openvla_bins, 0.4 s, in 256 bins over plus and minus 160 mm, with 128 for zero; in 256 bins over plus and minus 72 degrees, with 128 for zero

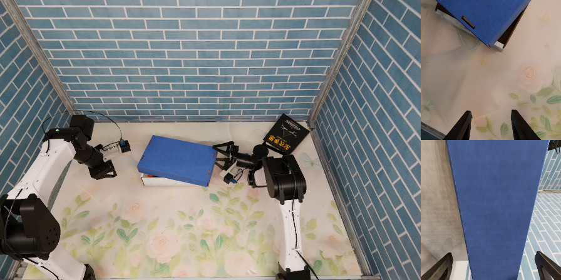R 19 59 1003, -97 -21 12, 4 -63 -78, 90. L -348 104 866, 21 44 87, 48 73 -48, 46. Camera 895, 0 -64 -77

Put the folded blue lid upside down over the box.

174 135 113 126 128 128 255 154 88 174 152 171 166 128
